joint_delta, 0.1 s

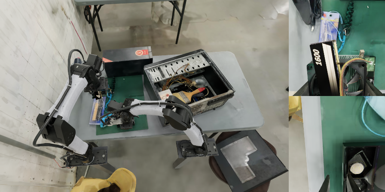R joints 67 122 92 -51 -5 -26, 159 99 35, -3 18 -98, 100 5 -2, 23. L joints -20 91 91 -75 -7 -21, 318 220 214, 30 3 -95, 5 -100 -1, 75. Camera -187 -2 979, 50 -3 -87, -7 -100 -1

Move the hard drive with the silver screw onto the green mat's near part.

R496428505474505504501 L477490474514494477493
